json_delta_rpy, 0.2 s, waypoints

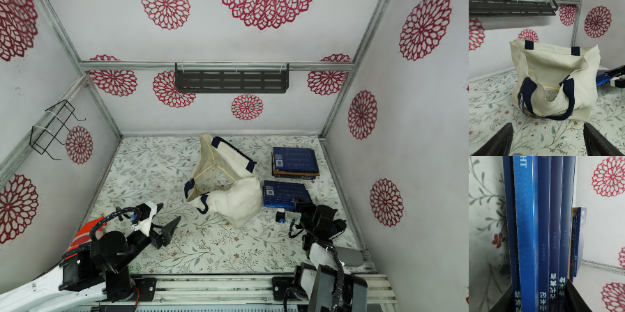R 288 -328 74, 88 15 -45, 46 -5 89, 41. L 168 134 249, 81 -56 -17, -57 -82 -1, 73. Camera -127 -68 881, 64 -1 -77, -1 -100 0

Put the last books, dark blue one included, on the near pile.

{"right": {"position": {"x": 0.5, "y": -8.0, "z": -6.9}, "rotation": {"roll": 0.1, "pitch": 0.5, "yaw": 0.0}, "grip": 0.00}, "left": {"grip": 0.81}}
